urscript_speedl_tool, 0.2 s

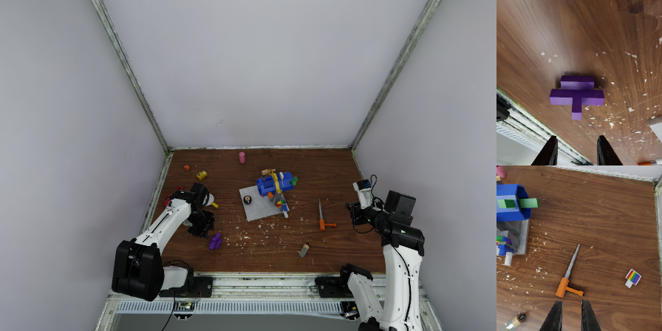R 372 670 358, -13 67 73, 99 0 17, 19. L -178 812 313, 23 97 -10, 41 0 91, 37. Camera 910, -1 77 64, 100 2 0

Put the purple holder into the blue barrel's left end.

speedl(in_tool([0.000, 0.000, 0.000, 0.00, 0.00, 0.00]), a=5) # right
rq_move(207) # right
speedl(in_tool([-0.001, 0.002, 0.007, 0.00, 0.00, 0.00]), a=5) # left
rq_move(157) # left
